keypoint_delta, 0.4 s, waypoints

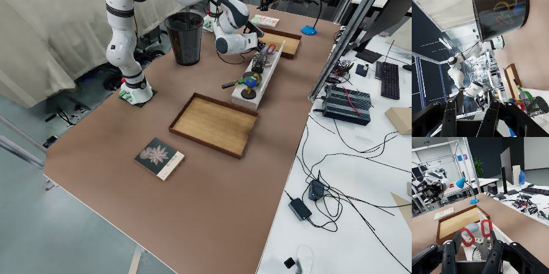R 307 571 1068, 69 30 66, 62 23 -75, 56. L 347 516 1448, -73 3 -68, 19 97 -16, 49. Camera 866, -1 82 57, 100 1 0

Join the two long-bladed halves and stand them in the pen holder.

R497498500504503496498501503 L500500500501504499499496500
